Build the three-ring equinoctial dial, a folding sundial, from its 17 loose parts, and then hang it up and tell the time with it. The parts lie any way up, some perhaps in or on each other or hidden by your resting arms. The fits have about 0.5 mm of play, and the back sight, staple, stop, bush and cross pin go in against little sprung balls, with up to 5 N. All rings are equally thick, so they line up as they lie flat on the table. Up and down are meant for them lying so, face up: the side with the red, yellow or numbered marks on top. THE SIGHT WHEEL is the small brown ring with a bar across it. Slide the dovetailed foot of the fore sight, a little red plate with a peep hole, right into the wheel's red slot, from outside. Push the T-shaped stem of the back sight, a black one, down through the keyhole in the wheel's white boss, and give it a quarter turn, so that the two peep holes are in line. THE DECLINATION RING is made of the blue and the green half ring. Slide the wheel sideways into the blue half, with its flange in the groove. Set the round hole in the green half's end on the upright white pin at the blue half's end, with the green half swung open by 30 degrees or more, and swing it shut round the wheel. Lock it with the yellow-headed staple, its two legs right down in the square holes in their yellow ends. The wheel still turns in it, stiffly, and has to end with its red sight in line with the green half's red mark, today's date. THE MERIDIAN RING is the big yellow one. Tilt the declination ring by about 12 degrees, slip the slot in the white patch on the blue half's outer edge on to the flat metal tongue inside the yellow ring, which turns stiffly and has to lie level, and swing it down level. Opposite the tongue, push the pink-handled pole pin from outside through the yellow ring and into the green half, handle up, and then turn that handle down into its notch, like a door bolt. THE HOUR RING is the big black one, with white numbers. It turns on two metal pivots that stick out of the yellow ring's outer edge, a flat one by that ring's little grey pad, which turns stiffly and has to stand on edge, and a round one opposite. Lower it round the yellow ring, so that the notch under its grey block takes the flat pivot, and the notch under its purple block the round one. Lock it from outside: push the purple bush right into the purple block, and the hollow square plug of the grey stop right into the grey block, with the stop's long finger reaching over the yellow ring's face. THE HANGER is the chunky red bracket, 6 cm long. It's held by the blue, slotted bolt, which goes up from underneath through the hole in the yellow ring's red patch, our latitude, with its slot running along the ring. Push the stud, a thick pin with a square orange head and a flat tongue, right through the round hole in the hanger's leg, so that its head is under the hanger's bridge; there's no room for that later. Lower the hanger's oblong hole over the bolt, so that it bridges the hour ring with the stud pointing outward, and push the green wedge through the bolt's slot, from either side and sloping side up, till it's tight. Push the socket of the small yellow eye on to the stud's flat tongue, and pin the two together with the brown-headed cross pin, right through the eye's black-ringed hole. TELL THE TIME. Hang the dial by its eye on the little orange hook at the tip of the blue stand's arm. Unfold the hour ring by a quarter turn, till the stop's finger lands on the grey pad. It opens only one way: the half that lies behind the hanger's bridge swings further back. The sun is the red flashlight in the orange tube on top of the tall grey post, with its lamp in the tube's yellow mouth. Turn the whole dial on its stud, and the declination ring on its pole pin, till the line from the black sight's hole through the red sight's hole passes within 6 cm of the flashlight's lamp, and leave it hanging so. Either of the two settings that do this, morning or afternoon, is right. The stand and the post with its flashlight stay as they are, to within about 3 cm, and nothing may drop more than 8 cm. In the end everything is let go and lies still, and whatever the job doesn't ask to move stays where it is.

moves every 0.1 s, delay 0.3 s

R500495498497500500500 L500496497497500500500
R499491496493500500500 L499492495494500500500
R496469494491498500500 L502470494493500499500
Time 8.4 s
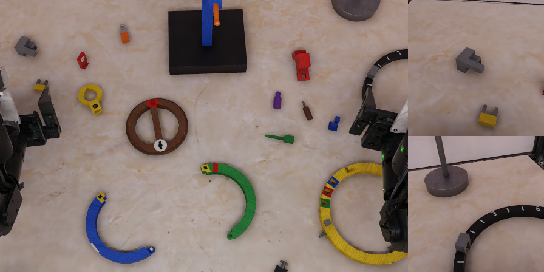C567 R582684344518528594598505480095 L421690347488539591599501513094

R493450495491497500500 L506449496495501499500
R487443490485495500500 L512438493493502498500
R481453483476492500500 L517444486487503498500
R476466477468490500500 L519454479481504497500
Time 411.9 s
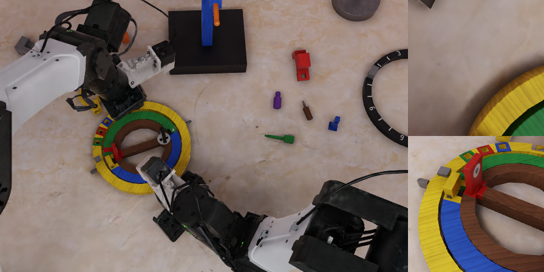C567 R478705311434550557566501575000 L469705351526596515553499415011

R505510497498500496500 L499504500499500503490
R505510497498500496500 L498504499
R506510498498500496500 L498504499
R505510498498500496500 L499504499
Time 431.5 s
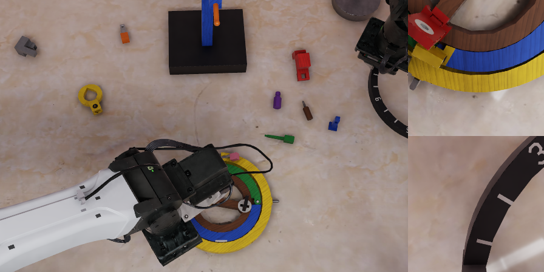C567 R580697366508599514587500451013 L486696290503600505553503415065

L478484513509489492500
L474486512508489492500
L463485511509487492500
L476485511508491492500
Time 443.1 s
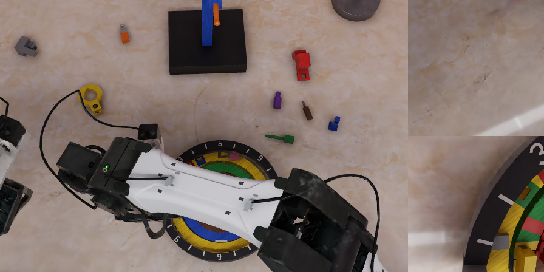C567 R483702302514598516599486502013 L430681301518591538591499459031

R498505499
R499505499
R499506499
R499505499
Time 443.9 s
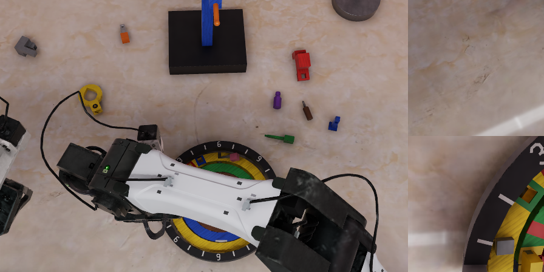C567 R482704302513598516599486502013 L430681301518591538591499459031

R499504499
R499503499
R499503499
R499502499
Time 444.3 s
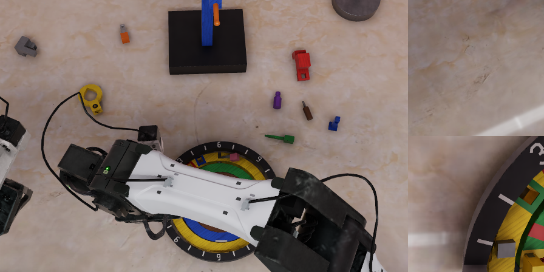C567 R482704302513598516599486502013 L430681301518591538591499459031

hold
hold
hold
hold
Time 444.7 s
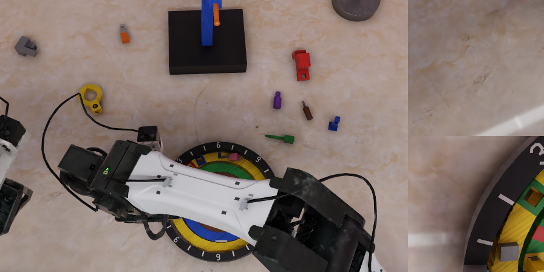C567 R482705302513598516599486502013 L430681301518591538591499459031

hold
hold
hold
R501500500499500499490
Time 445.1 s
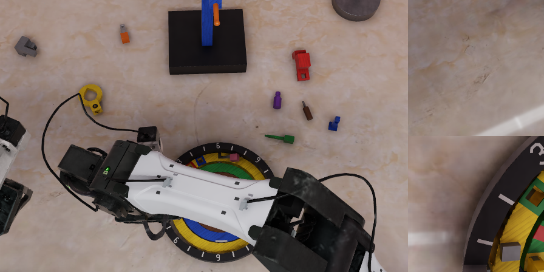C567 R482705302513598516599486503013 L430681301518591538591499459031

R503500500498500499490
R504499500
R504498500498501499490
R504500501
R504501501499501500490
R504502501499500501490
R504502501499500503490
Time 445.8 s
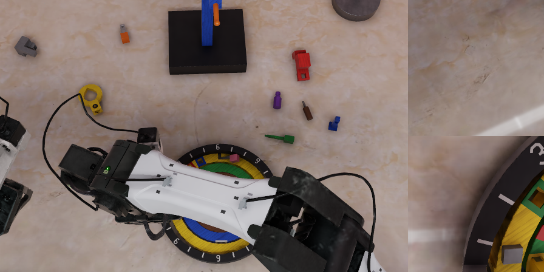C567 R482706302513598514599487503013 L430681301518591538591499459031

R503501502500500504490
R503501502500500505490
R503500503499501505490
R503501503499501505490
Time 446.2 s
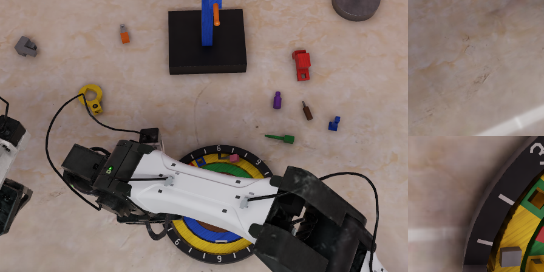C567 R483706302512598514599488503013 L430681301518591538591499459031

R503501503499501505490
R502501502499500505490
R503501502499501505490
R503501502499501505490
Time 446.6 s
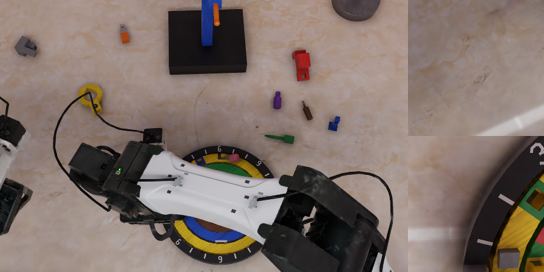C567 R483706302507599514600492503013 L430681301518591538591499459031

R503501502499501504490
R503501502499501502490
R503502502
R503501502
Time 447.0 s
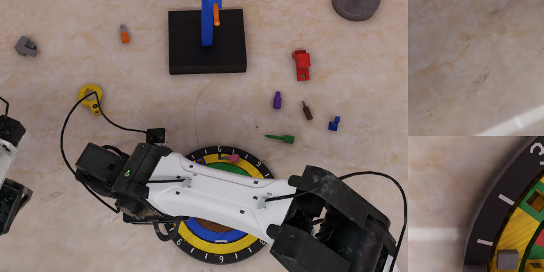C567 R483706302503599514600496504013 L430681301518591538591499459031

R503502502
R503501502
R503501501
R503501501
R503501501
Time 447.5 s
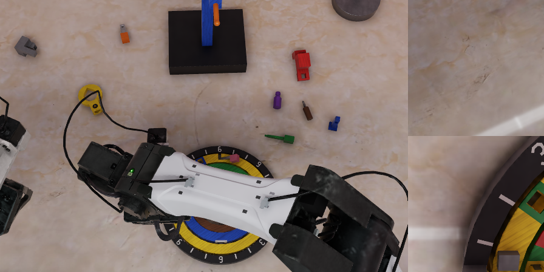C567 R483706302502599514600498504013 L430681301518591538591499459031

R503501501
R503501501
R503501501
R503501501
R503501501500501499514
R503501501500501499514
R504501501500501499512
R508501501500501497500
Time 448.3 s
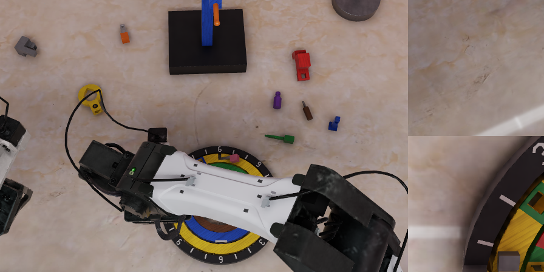C567 R483706302501599513600499504014 L430681301518591538591499459031

R508501501500501497500
R508501501500501496500
R509496498500501496500
R510491496500500495500
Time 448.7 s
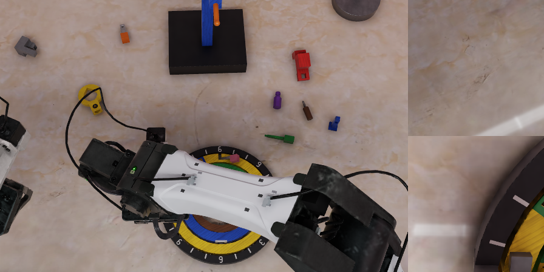C567 R482706302498599512600502504026 L430681301518591538591499459031

R510483496500501495500
R509476496501501496500
R509466495504501497500
R499455498510500502500
R504452495516499503500
R510454492521499503500
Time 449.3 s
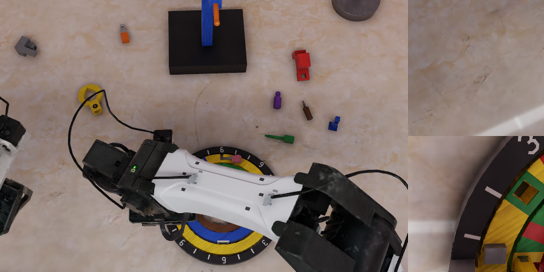C567 R487706300506599509600494503026 L430681301518591538591499459031

R518461486523498502500
R518468488523499501500
R511472494521500503500
R504474498520500505500
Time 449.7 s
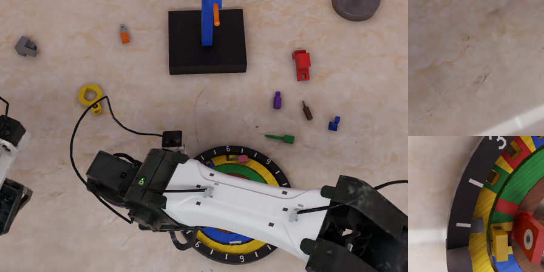C567 R493698297510598519599489503027 L430681301518591538591499459031

R500475498517500506500
R496476497515499507500
R493476498513499508500
R492478499512499508500
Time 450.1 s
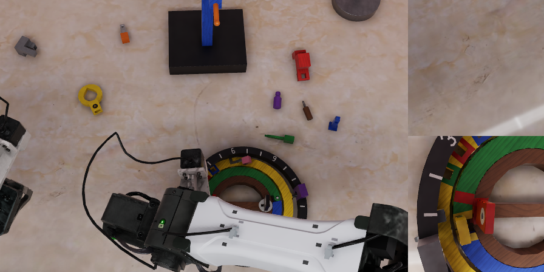C567 R503695292517593534598481502027 L430681301518591538591499459031

R490480499510499509500
R489480499509498509500
R489480498509498509500
R488480497509498509500
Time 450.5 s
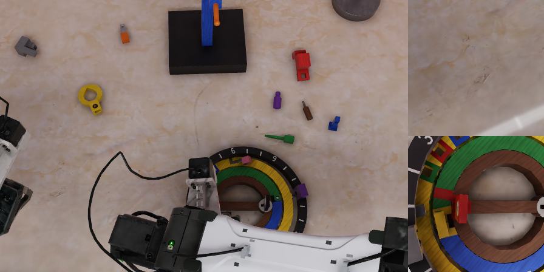C567 R506693291519589541598479501027 L430681301518591538591499459031

R487481497508498509500
R486482498507499509500
R485483500506499509500
R485483500505499509500
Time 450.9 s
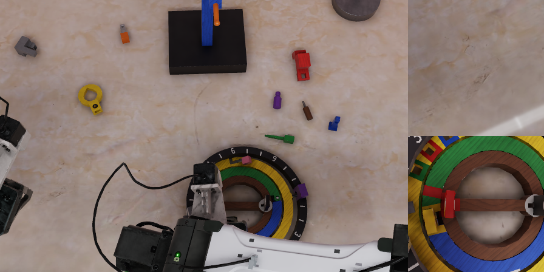C567 R508693289519587545598478502027 L430681301518591538591499459031

R485483500505498509500
R485483500505498509500
R484483500504498509500
R485486500504499508500
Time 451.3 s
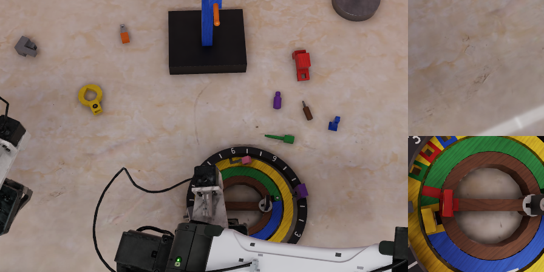C567 R508692289519586547598478501027 L430681301518591538591499459031

R487490501503500506500
R489494502502500505500
R493497501501500503500
R496499501
